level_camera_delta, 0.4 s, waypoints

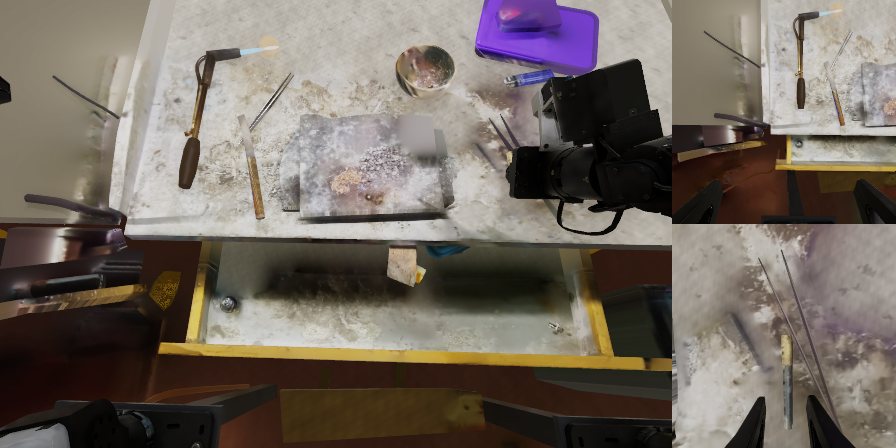R 268 478 265, 1 87 48, 100 1 -3, 32. L -295 199 182, 2 89 46, 100 -1 -1, 95. Camera 514, -2 93 36, 100 2 0

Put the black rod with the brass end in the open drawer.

R499519497502502500499
